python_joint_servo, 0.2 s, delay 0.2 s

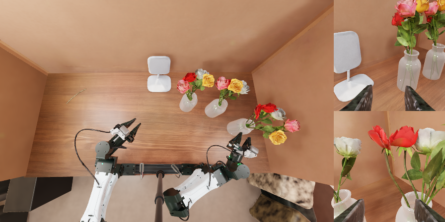R joints -62 30 20 11 -34 6, 199 -437 288, 88 -48 2, -48 -87 -12, 49. L joints -6 38 22 15 37 -1, 259 114 302, 73 -68 -2, -68 -73 1, 34. Camera 149 -7 998, 24 -4 -97, 1 -100 4
right.servo_j([-1.074, 0.520, 0.346, 0.199, -0.588, 0.097])
right.gripper.move(0.049)
left.servo_j([-0.109, 0.671, 0.387, 0.267, 0.648, -0.026])
left.gripper.move(0.034)

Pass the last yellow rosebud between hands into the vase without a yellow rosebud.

right.servo_j([-1.080, 0.512, 0.304, 0.192, -0.620, 0.117])
right.gripper.move(0.050)
